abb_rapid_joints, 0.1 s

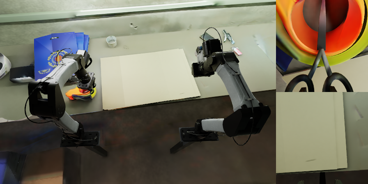R joints 4 73 71 -66 1 1, 282 -311 204, 39 2 -92, 5 -100 0, 34. L joints -8 93 69 -67 6 -85, 268 271 100, -4 -11 -99, 97 -23 -1, 25. Camera -189 24 902, 46 -2 -89, -4 -100 0
T_ROB_R: MoveAbsJ [4.2,73.0,71.4,-65.7,0.6,1.1], vmax, fine, tool0;
T_ROB_R: g_MoveTo 34.3;
T_ROB_L: MoveAbsJ [-8.5,92.7,68.5,-67.3,6.5,-85.2], vmax, fine, tool0;
T_ROB_L: g_MoveTo 24.8;

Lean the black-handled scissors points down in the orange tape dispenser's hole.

T_ROB_R: g_MoveTo 33.4;
T_ROB_L: MoveAbsJ [-8.2,92.8,68.3,-67.2,6.4,-85.1], vmax, fine, tool0;
T_ROB_L: g_MoveTo 19.2;
